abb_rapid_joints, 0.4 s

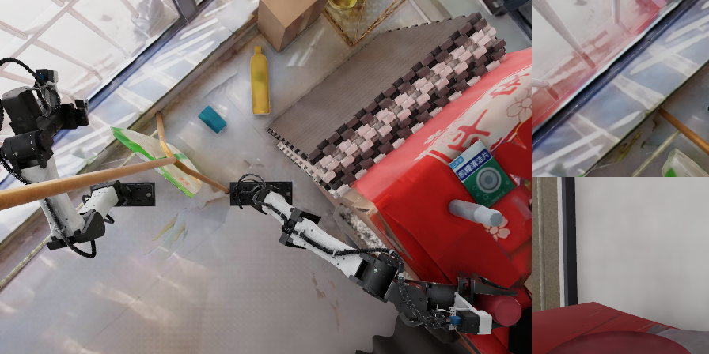R joints -116 109 150 -15 -23 11, -140 -672 97, -1 -92 40, -100 1 -2, 52. L joints 14 76 98 -84 7 12, 271 274 -268, 47 -1 -88, 0 -100 1, 93. Camera 158 -199 852, -7 -3 -100, 0 -100 3
T_ROB_R: MoveAbsJ [-115.7,109.2,149.7,-15.0,-22.5,11.5], vmax, fine, tool0;
T_ROB_R: g_MoveTo 52.2;
T_ROB_L: MoveAbsJ [13.7,76.2,97.9,-84.2,7.1,11.7], vmax, fine, tool0;
T_ROB_L: g_MoveTo 93.3;

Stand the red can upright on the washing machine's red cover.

T_ROB_R: MoveAbsJ [-115.7,109.2,149.7,-15.0,-22.5,11.3], vmax, fine, tool0;
T_ROB_R: g_MoveTo 91.0;
T_ROB_L: g_MoveTo 94.0;
